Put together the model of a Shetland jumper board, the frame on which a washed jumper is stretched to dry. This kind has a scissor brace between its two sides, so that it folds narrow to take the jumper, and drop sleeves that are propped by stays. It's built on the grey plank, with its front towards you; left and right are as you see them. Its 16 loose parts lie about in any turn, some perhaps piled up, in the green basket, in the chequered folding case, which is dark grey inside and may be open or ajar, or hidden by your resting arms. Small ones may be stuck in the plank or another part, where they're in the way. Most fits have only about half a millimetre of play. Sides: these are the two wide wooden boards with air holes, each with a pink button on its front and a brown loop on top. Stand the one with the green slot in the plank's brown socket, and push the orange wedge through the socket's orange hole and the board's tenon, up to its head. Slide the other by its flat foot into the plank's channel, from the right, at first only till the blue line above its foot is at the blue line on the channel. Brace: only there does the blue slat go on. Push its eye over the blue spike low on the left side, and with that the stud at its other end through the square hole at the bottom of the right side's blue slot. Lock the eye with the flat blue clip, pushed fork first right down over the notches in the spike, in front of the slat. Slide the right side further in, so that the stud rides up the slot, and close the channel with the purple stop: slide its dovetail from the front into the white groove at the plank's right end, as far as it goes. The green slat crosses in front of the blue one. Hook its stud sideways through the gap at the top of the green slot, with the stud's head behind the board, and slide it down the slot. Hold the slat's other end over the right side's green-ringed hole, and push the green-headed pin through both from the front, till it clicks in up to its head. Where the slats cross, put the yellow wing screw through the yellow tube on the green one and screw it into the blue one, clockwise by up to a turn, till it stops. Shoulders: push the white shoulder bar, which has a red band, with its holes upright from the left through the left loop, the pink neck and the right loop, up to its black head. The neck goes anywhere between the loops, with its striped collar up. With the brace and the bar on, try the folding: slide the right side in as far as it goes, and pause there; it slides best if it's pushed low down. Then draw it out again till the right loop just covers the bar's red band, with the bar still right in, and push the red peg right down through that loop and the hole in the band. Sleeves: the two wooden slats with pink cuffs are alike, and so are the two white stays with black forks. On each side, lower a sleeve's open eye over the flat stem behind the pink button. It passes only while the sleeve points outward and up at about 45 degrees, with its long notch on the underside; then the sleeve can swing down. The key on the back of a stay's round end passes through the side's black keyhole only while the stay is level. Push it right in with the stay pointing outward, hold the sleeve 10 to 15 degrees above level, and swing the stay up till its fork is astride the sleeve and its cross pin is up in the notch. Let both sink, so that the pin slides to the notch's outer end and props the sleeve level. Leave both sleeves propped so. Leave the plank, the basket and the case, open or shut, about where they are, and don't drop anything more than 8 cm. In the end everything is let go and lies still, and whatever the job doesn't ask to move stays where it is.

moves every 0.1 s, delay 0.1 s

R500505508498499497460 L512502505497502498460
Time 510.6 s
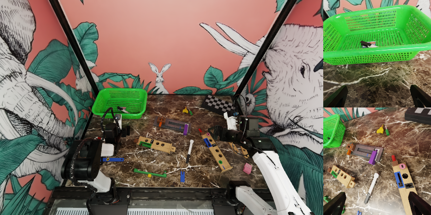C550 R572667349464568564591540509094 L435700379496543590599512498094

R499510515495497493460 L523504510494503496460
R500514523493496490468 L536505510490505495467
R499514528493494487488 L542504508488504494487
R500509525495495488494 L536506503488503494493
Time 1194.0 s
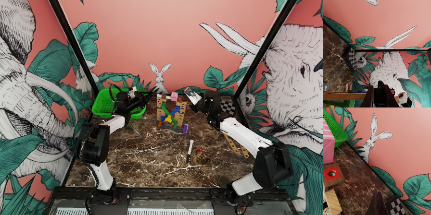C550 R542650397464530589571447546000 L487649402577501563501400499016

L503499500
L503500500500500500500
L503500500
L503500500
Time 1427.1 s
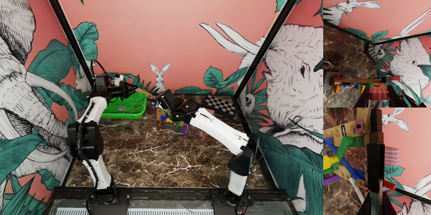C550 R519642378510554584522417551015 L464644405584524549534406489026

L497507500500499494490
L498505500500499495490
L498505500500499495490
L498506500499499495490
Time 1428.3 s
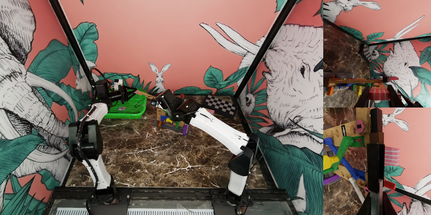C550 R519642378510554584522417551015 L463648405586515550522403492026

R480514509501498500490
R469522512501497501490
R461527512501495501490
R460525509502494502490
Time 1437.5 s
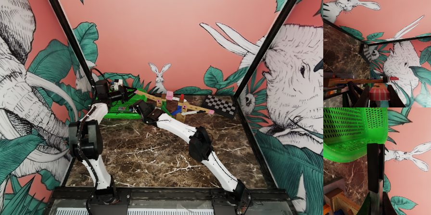C550 R481678402499548588517414548015 L463648405586515550522403491026

R501500505
R501501502
hold
hold
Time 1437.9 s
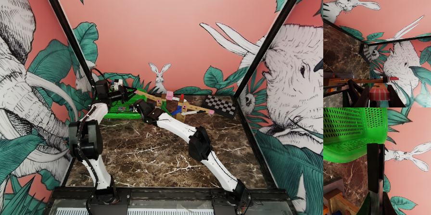C550 R482678403499548588517414548015 L463648405586515550522403491026

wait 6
R500498501501500504490
R500496500501500507490
R500494500501500510490
R500493499501499512490
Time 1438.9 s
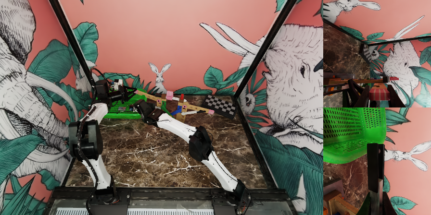C550 R482678404498547588518413546015 L463648405585515550522403491026

R500492499501499514490
R500491500501499515490
R500492500500500512490
R501494500499501509490
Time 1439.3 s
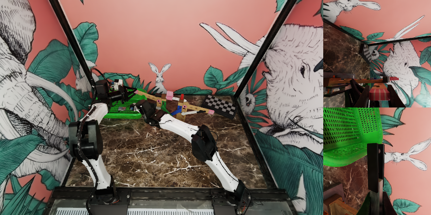C550 R481676403493544590525414544015 L463649405585515550522403491026

R501496500499501507490
R501496500499500506490
R500497500499500505490
R500497500498500505490
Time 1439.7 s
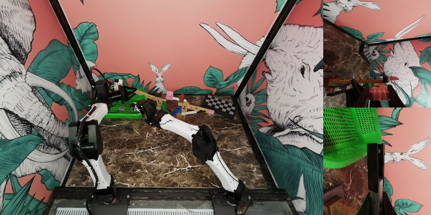C550 R481676404492543590528414544015 L463649405585515550522403491026

R500497499498500504490
R500498499498499503490
hold
hold
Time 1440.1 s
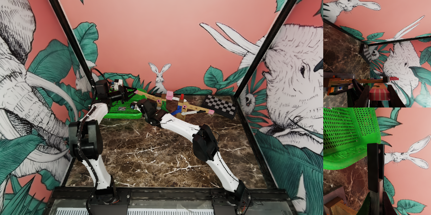C550 R482675404491544589531416545015 L463649405585515550522403492026

hold
hold
hold
R500496499502500505490
R500493499503499512490
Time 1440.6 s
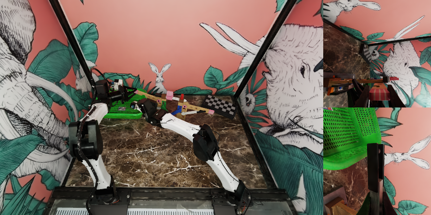C550 R481675404490544589532417545015 L463649405585515550522403492026

R501489499505499518490
R502488499506500520490
R502488499506501520490
R503488499506501520490
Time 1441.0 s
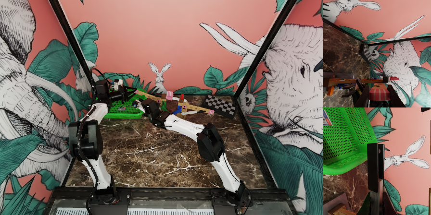C550 R482672403479537590546422543015 L463649405585515550522403491026

R503490499505501517490
R502492499504502514490
R501495500503502509490
R501497500502502505490
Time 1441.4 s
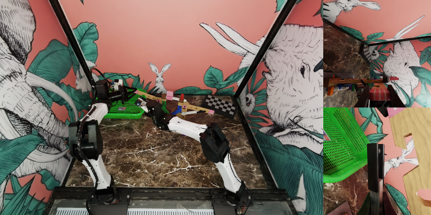C550 R483669403474530592557428540015 L463649405585515550522403491026

R501498500501502502490
hold
hold
L499500499
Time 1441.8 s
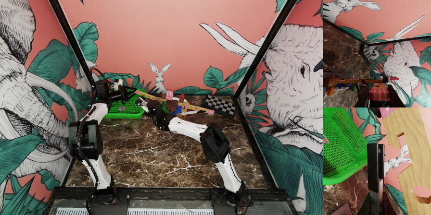C550 R483669403474529592559430539015 L463649405585515550522403491026

L499500498500498500490
L499500498
L499500498
hold
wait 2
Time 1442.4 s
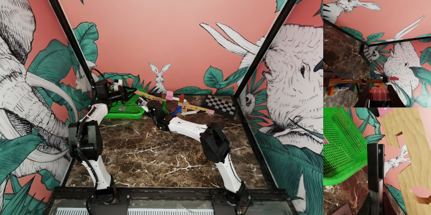C550 R483669403474529592560430539015 L463648404585515551522403491026

hold
hold
hold
hold
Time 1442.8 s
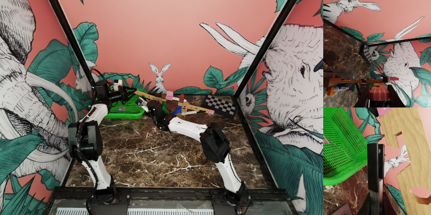C550 R483669403474529592560430539015 L463649404585515551522403491026

L500500500500501500490
L501500501
hold
hold
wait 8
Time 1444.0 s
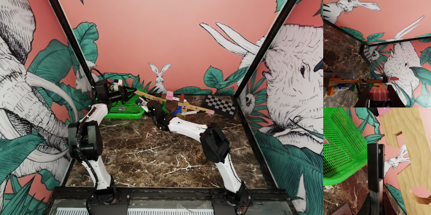C550 R483669403474529592560430538015 L463648404585515551523403491026

hold
hold
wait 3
R500499500501500502490 L499500502499501499490
R500498500501500503490 L499501502
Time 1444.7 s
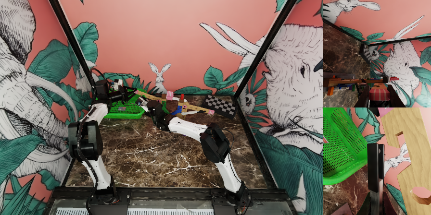C550 R483669403475529592560430538015 L463648404585515550523403491026

R500498500502500505490 L499500502
R500497500502500506490
R500497499502500506490
R500498499502499506490
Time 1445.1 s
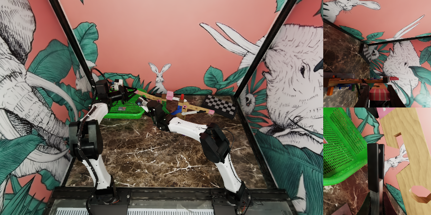C550 R483669403475528593560430538015 L463649405586515549522403491026

R500498499501499505490
R499498499501499505490
R499498499500498504490
R499499498500498504490
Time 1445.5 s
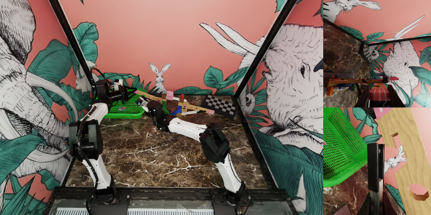C550 R483668403475526593562430536015 L463649405586515549522403492026

R499499498500498503490
R499500498
hold
hold
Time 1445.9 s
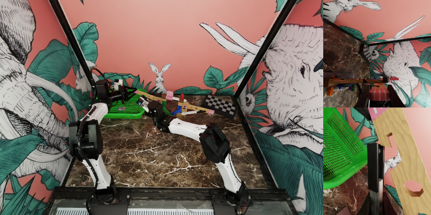C550 R483668403474524594564432535015 L463649405586515550522403492026

hold
hold
hold
hold
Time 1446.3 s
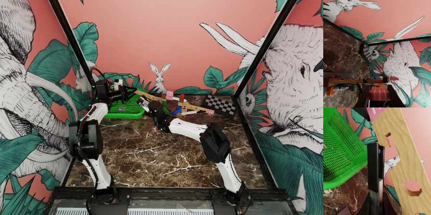C550 R483668403474524593564432536015 L463649405586515550522403492026

R500500499500500501490
R501499499501500503490
R501498499501500504490
R501498500501501505490
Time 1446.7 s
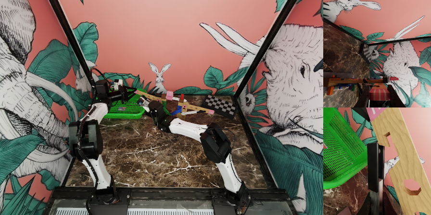C550 R483668403472524593565433537015 L463649405586515549522403492026

R502497500502501506490
R502496500502501507490
R502496500501501507490
R501497500501502505490
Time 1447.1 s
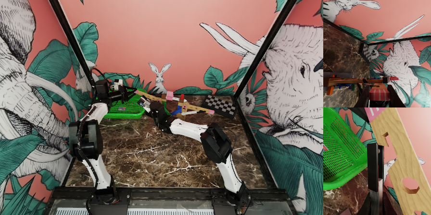C550 R483667403470522593566434537015 L463648405586515549522403491026

R502497500501502503490
R501498500501502503490
R501498500500502502490
hold
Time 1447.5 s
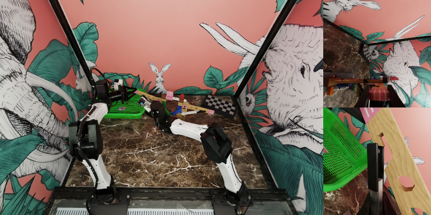C550 R484667403470521593568436536015 L463649405586515549522403492026

hold
R502499501
R502499501
R502499501
R501499501
R502499501
R502499501
R502498501501501503490
R502497500501501504490
R502497500502501506490
